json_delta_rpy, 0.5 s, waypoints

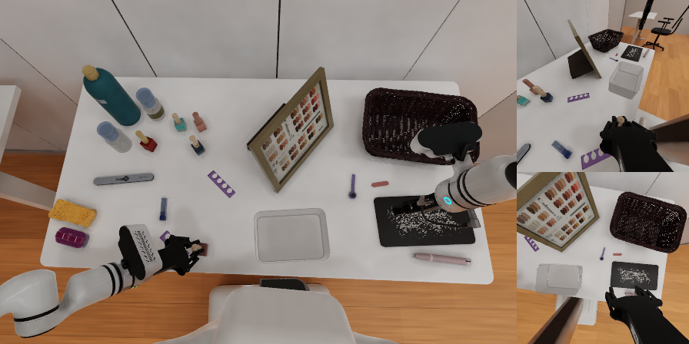R 278 -298 201, 4 1 -100, 18 -98 0, 62. L 192 177 105, 33 -55 -77, -86 -51 -1, 17. Camera 145 4 850, 31 4 -95, 3 -100 -3

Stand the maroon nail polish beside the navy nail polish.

{"left": {"position": {"x": 171.9, "y": 60.3, "z": -0.5}, "rotation": {"roll": -0.1, "pitch": 0.6, "yaw": 29.7}, "grip": 0.00}}
